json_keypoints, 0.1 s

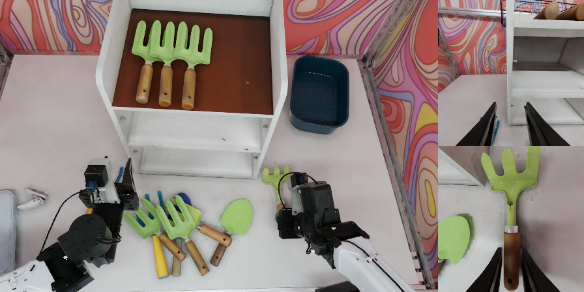R 219 -239 21, 42 20 -88, 7 -98 -19, 30. L 280 142 208, 100 -6 -5, -7 -100 -1, 46. Camera -18 -29 867, 46 -5 -89, -2 -100 5
{"right": {"points": [168.7, -262.8, 126.8, 217.6, -214.5, 25.4, 220.9, -263.1, 16.0]}, "left": {"points": [160.5, 149.7, 214.1, 278.0, 109.2, 208.1, 282.3, 174.7, 208.6]}}

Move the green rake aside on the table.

{"right": {"points": [171.3, -262.2, 136.4, 221.0, -208.3, 36.5, 224.8, -269.3, 24.8]}, "left": {"points": [160.4, 149.8, 214.2, 277.9, 108.8, 208.3, 282.2, 175.3, 208.8]}}
